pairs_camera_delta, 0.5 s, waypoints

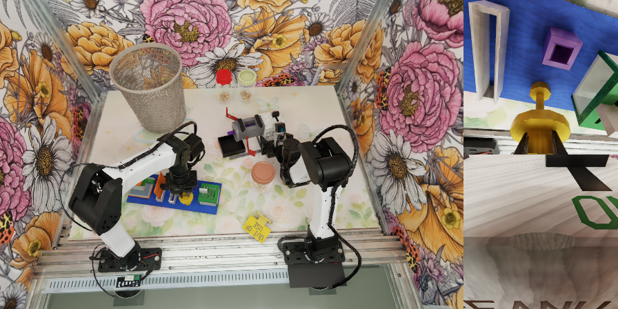R 164 -75 1077, -27 -64 72, 96 -23 16, 85. L -162 138 912, 2 67 74, 99 -9 6, 20. Camera 937, 0 -51 -86

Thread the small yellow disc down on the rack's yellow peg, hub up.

R: rotation rx=-0.1 ry=+0.1 rz=+0.1 grip=-10 | L: position x=+3 y=+6 z=+16 rotation rx=+0.3 ry=+0.5 rz=+0.2 grip=-12
